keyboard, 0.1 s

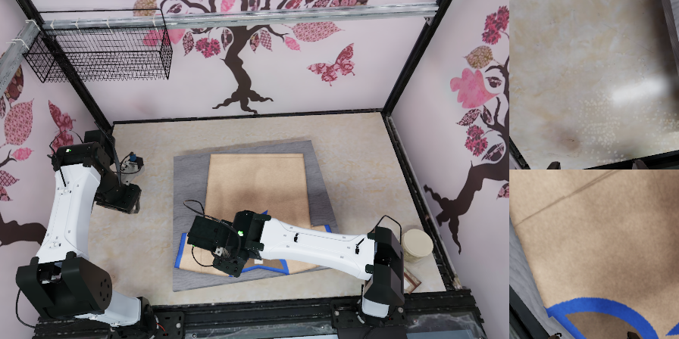R -69 749 228, -17 97 17, 37 -10 92, 40. L -349 720 351, -1 100 5, 96 2 -27, 44. Camera 922, -1 84 54, 100 1 0

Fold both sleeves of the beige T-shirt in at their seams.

R> d14 w4 k1 e3 L> d7 f1 s3
